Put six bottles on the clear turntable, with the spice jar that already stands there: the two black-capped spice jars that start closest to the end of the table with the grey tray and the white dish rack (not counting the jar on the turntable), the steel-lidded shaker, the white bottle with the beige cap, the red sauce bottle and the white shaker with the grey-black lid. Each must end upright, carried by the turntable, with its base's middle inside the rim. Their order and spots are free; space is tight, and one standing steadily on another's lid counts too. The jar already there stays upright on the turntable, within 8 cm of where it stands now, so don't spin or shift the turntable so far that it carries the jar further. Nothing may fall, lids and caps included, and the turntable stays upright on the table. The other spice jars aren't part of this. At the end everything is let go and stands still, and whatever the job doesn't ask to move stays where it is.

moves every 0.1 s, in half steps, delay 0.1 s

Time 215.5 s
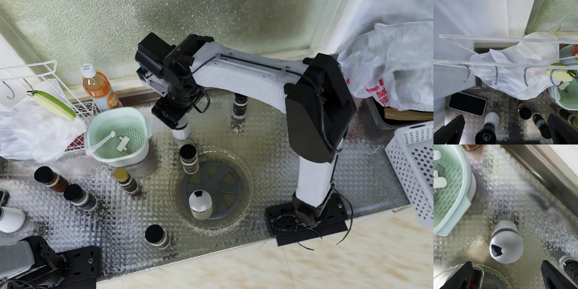C564 R478659345481597516561499579077 L381613325489588545598502520095

R496498501
hold
hold
hold
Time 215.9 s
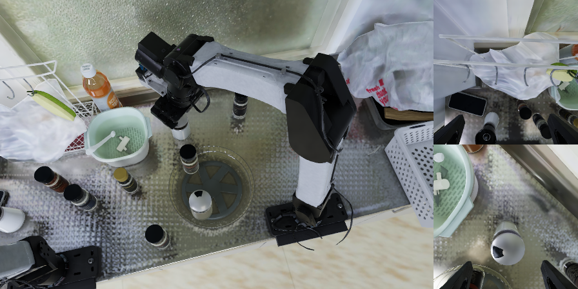C564 R478659345479597516560500580077 L381613325489588545598502520095

hold
hold
hold
hold
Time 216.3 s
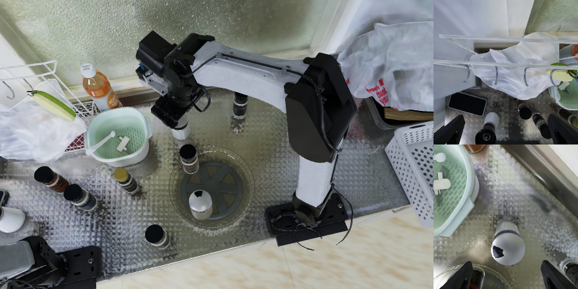C564 R478659345479597515560501580077 L381613325489588545598502520095

R492520511503500505500
R484540519505500507500
R489568514503500505500
R497584507
R502574500500500500500
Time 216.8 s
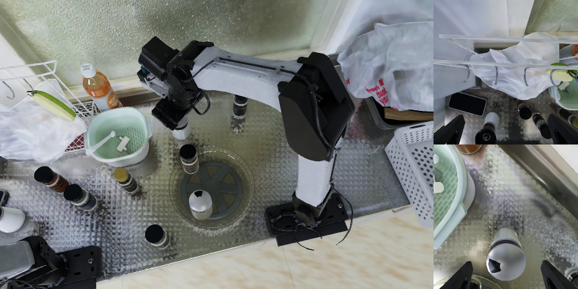C564 R477664347477596516560501580077 L381613325489588545598502520095

R502556498500500500500
R495522505502502502460
R493502507502502502460
R493498505502500502460
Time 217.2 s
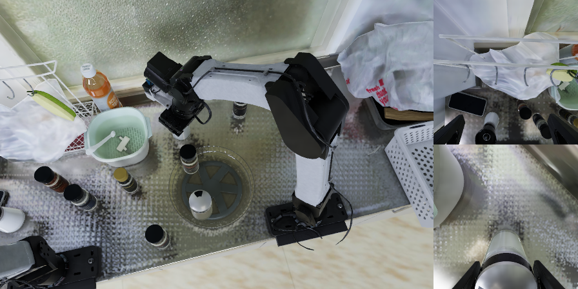C564 R478674346478596515560501580060 L381613325489588545598502520095

R495498503502502500460
R495498503502502500460
R495498503502502500460
R514484490495500493490
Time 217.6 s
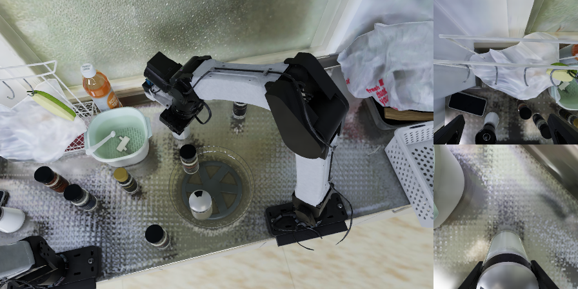C564 R478674346478596515560501580052 L381613325489588545598502520095

R531470477490500486490
R537418468488500486490
R539370465490498488490
R540328451497492495490
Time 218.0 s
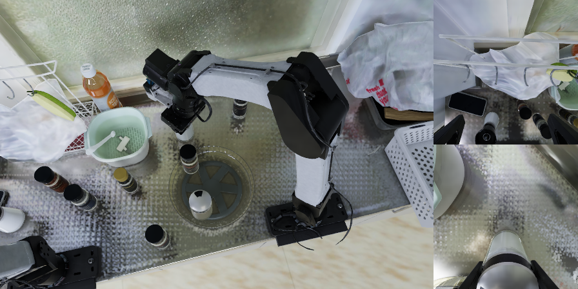C564 R480671345483598512560501580052 L381613325489588545598502520095

R547308436500486500490
R565324402502476502490
R576350376500466502490
R592398349498458500490
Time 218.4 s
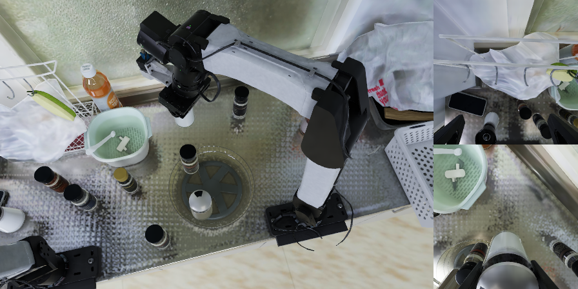C564 R484643339480597513555501584052 L381613325489588545598502520095

R600430340498454500490
R606464337498456500490
R608486339498458498490
R593514353500464500490
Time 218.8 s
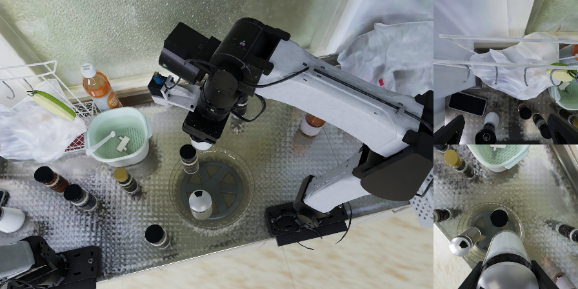C564 R498631315475596508534501594052 L381613325489588545598502520095

R580532369499470504490
R559554414500482500490
R539560455500492500490
R514542488
